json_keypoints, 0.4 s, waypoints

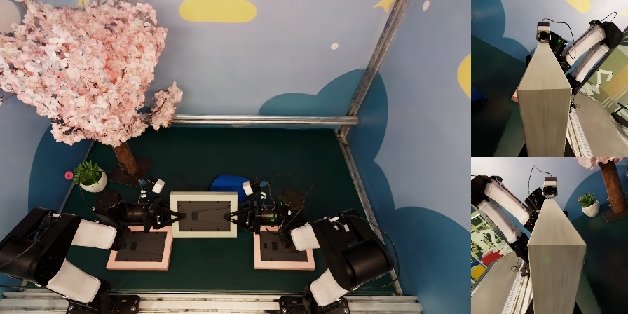R 219 -57 174, 0 100 0, 85 0 -53, 20. L 217 91 178, -2 -100 0, -85 2 53, 19. Camera -130 -75 868, 64 0 -77, 1 -100 0
{"right": {"points": [219.3, -176.6, 174.4, 202.1, -56.6, 184.6, 235.9, -56.6, 163.7]}, "left": {"points": [220.2, 210.7, 178.1, 200.9, 91.1, 188.6, 233.8, 90.3, 168.3]}}

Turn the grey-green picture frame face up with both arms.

{"right": {"points": [219.5, -176.6, 175.7, 210.1, -56.7, 171.0, 228.3, -56.6, 179.2]}, "left": {"points": [221.3, 209.7, 175.4, 209.8, 89.9, 170.7, 228.1, 89.5, 178.9]}}
